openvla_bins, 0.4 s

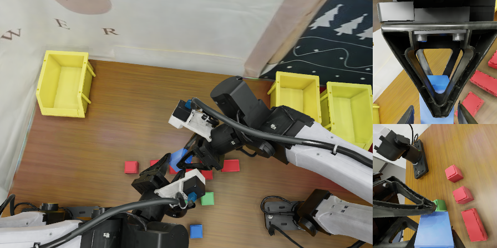R -6 77 579, -78 43 46, 19 -54 82, 31. L -27 91 579, 38 -64 67, 60 72 35, 46. Camera 728, 1 -27 -96

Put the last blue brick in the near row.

129 120 126 129 123 128 0 121 135 101 125 138 123 128
